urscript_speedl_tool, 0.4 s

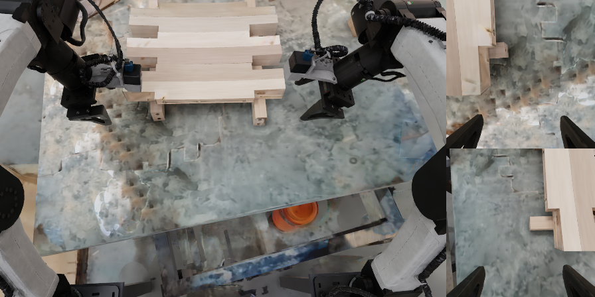R 182 565 332, -57 82 -5, -4 3 100, 82. L -222 574 321, 27 96 -2, 3 -3 -100, 82. Camera 723, 2 93 36, 100 -3 0

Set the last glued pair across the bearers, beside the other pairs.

speedl(in_tool([-0.001, 0.000, 0.000, 0.00, 0.01, -0.01]), a=5) # right
rq_move(30) # right
speedl(in_tool([0.002, -0.003, -0.006, 0.03, 0.01, 0.01]), a=5) # left
rq_move(30) # left
